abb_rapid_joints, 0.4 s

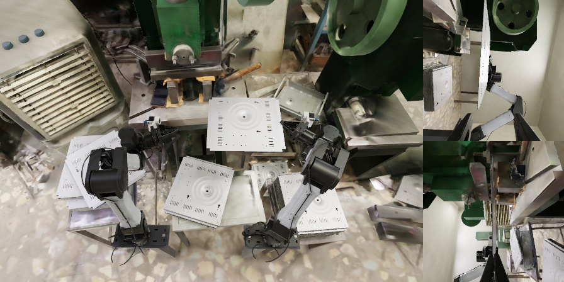R joints -32 118 54 63 -83 88, 428 -317 155, 62 78 0, 0 0 -100, 2. L joints 7 104 36 70 76 -96, 362 127 175, 35 -94 0, 7 3 100, 47. Camera -136 -17 966, 51 0 -86, 1 -100 0
T_ROB_R: MoveAbsJ [-31.6,118.0,54.0,62.5,-83.4,88.2], vmax, fine, tool0;
T_ROB_R: g_MoveTo 2.4;
T_ROB_L: MoveAbsJ [6.5,103.8,35.9,69.8,76.2,-96.5], vmax, fine, tool0;
T_ROB_L: g_MoveTo 46.6;

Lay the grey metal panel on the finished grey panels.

T_ROB_R: MoveAbsJ [-39.8,121.3,51.6,62.9,-84.8,84.1], vmax, fine, tool0;
T_ROB_R: g_MoveTo 0.0;
T_ROB_L: MoveAbsJ [7.4,99.3,42.3,56.6,66.8,-95.2], vmax, fine, tool0;
T_ROB_L: g_MoveTo 47.6;
